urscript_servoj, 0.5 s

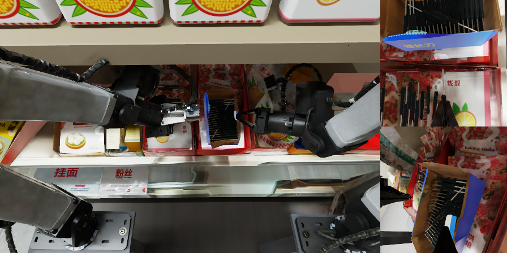R joints 16 103 19 51 -39 23, 291 -85 94, 44 79 -43, 46 -61 -64, 0. L joints -26 87 32 0 17 63, 277 94 90, 36 -49 -79, -92 -5 -39, 4. Camera -58 46 595, 53 1 -85, 1 -100 -1
servoj([0.2788, 1.8018, 0.3290, 0.8839, -0.6857, 0.3928]) # right
rq_move(255) # right
servoj([-0.4470, 1.5210, 0.5600, -0.0063, 0.2924, 1.0929]) # left
rq_move(243) # left

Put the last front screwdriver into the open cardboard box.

servoj([0.2808, 1.7845, 0.3338, 0.8388, -0.6690, 0.3943]) # right
servoj([-0.5087, 1.5037, 0.5747, 0.0257, 0.3177, 0.5496]) # left
rq_move(254) # left
